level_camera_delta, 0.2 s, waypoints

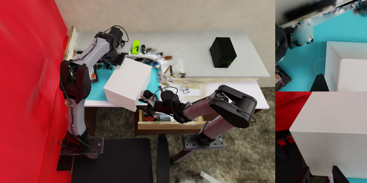R 19 781 382, -88 36 32, 35 1 94, 38. L -110 739 612, 10 97 24, 93 0 -38, 0. Camera 861, 1 86 50, 100 -1 0

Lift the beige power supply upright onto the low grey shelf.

R496476488505509509499 L562511470490530491500
